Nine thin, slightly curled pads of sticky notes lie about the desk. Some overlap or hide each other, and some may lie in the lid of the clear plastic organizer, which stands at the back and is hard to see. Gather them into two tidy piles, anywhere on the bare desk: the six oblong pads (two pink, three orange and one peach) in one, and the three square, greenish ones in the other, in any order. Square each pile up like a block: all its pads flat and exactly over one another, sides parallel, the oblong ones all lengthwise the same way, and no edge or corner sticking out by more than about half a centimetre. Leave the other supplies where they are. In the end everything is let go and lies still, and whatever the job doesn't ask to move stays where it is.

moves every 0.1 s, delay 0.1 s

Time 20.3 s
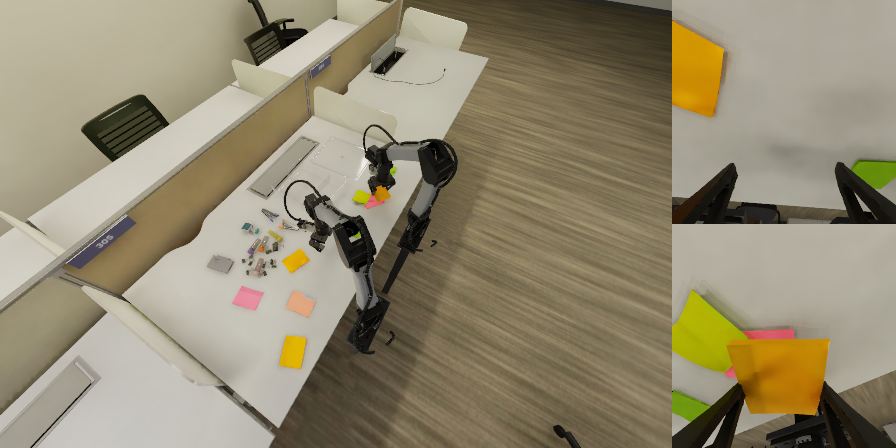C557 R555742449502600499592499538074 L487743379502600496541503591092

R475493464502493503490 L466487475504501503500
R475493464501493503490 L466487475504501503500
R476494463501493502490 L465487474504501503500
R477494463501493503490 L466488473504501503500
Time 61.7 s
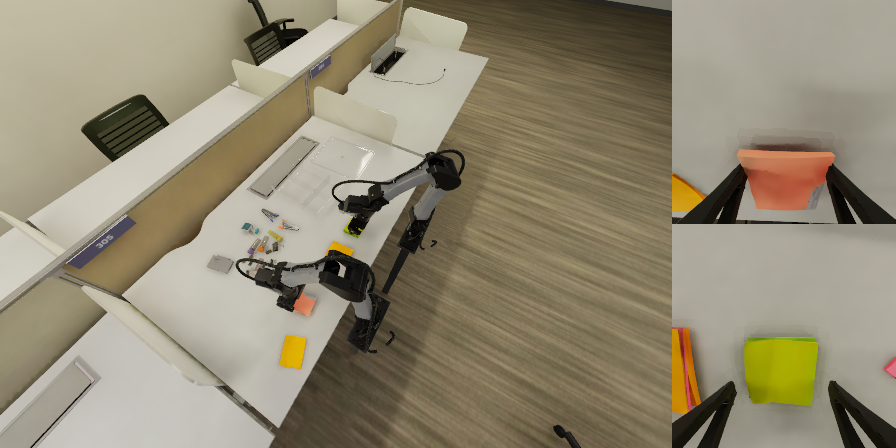C557 R524745405474596515547499588092 L461750321501600500538499592074

R519478522498483495500 L520472529
R524487524498480493500 L522480532500500502490
R522490523498477493500 L523485533500499502490
R520490523498475494500 L522488532500499502490
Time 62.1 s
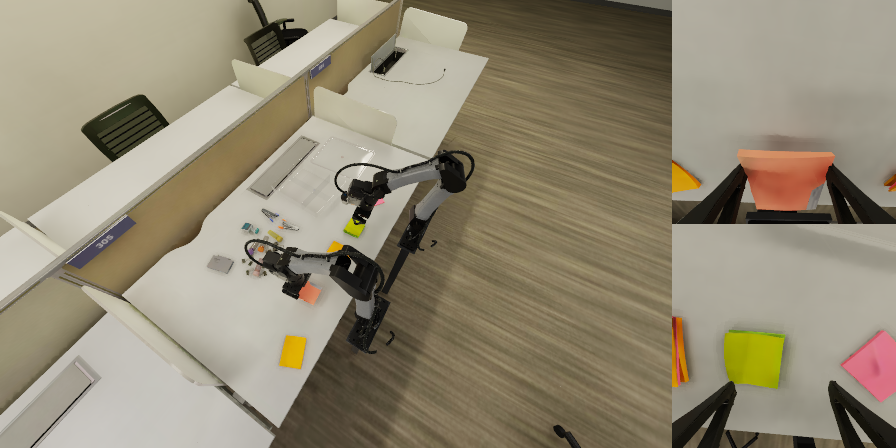C557 R530739416479597510536498593092 L468744333502600500544499590074

R518490523498474495500 L521488531501498503490
R518490523499474496500 L521489531501498503490
R518492523499474496500 L521489531501497503490
R518493523499474495500 L522489532501497503490
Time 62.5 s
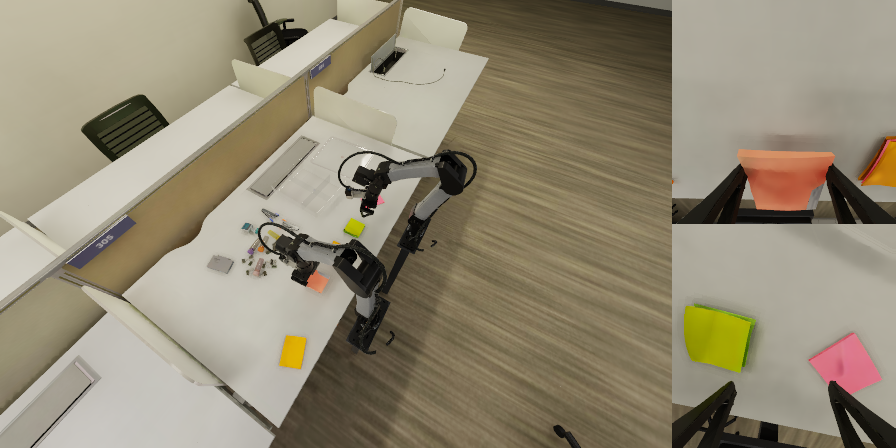C557 R537738426483598505518498598092 L476743344502600499547500588074

R518494523498474494500 L520489532501497503490
R518495524498474494500 L519488533502497503490
R518495524499475494500 L517488535502498503490
R519496523499475494500 L517490535502498503490
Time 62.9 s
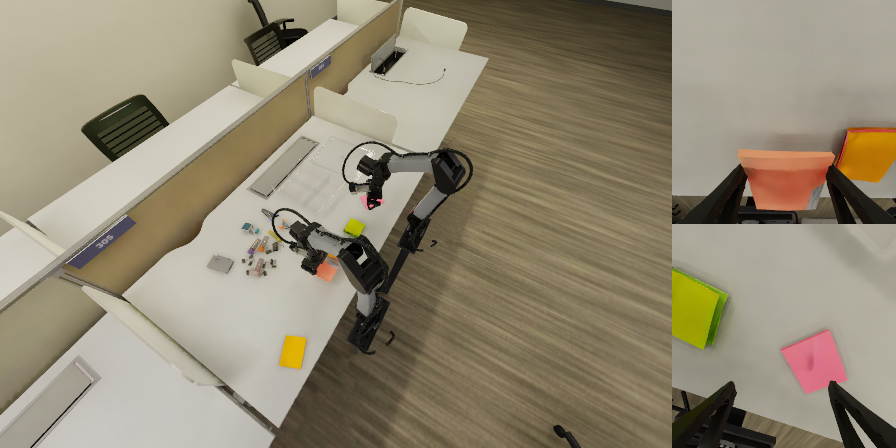C557 R543738436488599503499497600092 L484742355501600500549500587074

R519497523499475494500 L518493535501498502490
R518500523499476494500 L517494532500497502490
R516501520500479494500 L514494528500497502490
R513502516500481495500 L511493523500497502490
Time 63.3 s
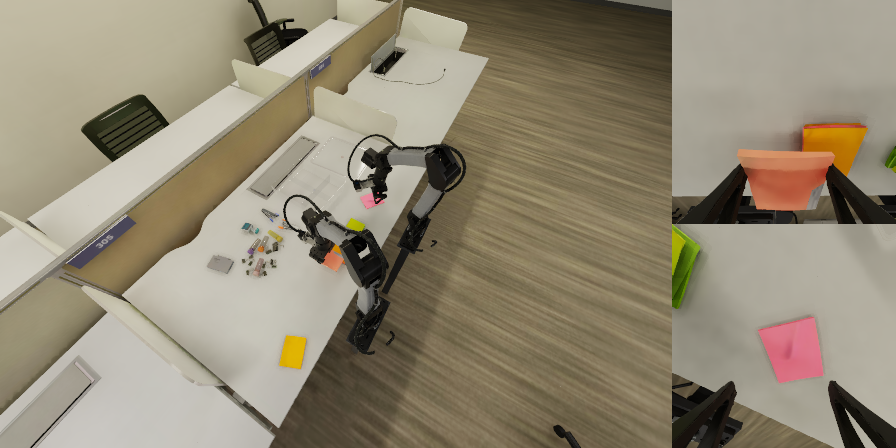C557 R548739444493600500482498598092 L490742365501600500551500586074

R509499509500486496500 L505494513501497502490
R507500508500489497500 L504494510500497502490
R505501507501491497500 L503494510500498502490
R505502507501492497500 L504494512
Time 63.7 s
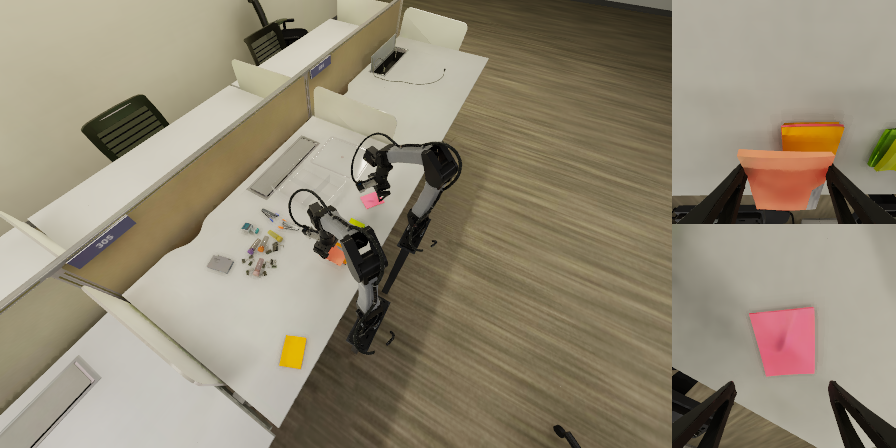C557 R551741448496600500469499595092 L494741370502600500550499587074

R504502507501493498500 L503494511
R504502507500494498500 L502494509
R504502507500494498500 L501494508
R504503506500495498500 L502494509
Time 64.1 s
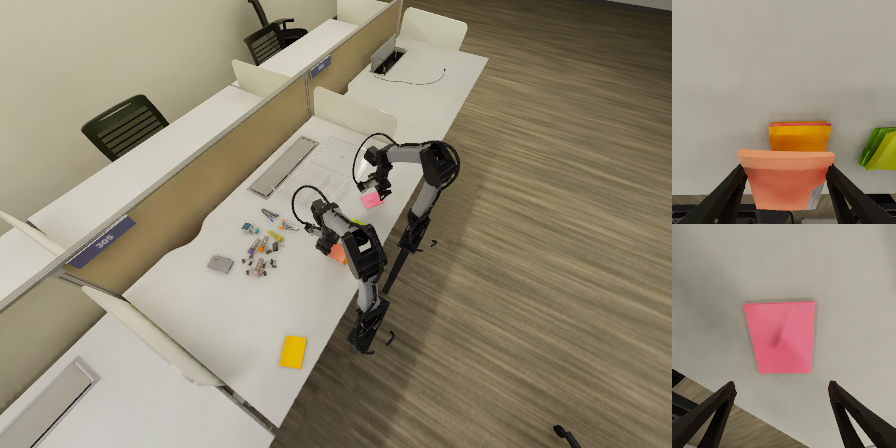C557 R553742450498600500464499593092 L496741373501600500550499587074

R503501505500495498500 L501494508
R502500504500496499500 L500494505
R502499501 L498495503
R501498501 L497495501
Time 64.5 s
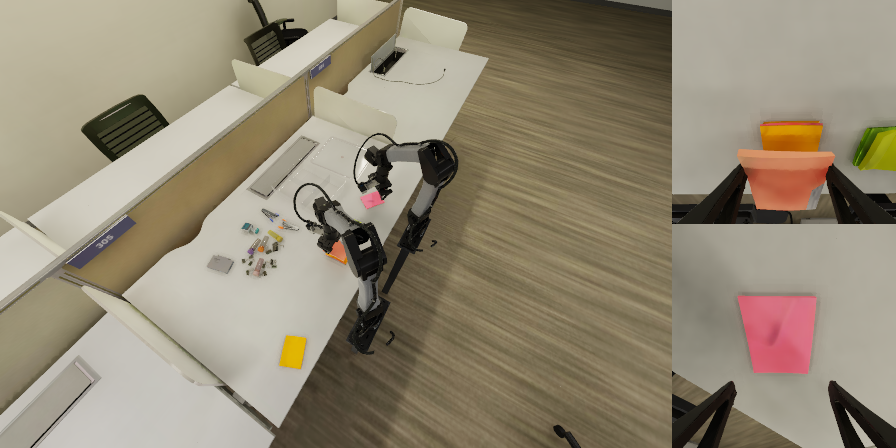C557 R553743451498600501460499592092 L497741375501600500550499587074

R501498499 L497495501
R501498499 L497495502
R501498499 L497495502
R501498499 L497495501
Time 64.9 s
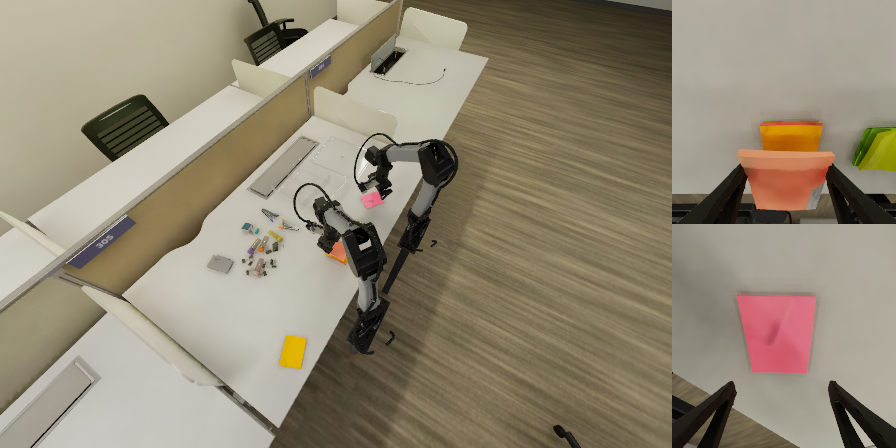C557 R553743451498600501459498591092 L497741375501600500549499587074

R501498499 L497496500
R501498499 L498498499
R501499499 L498498500
L498498500
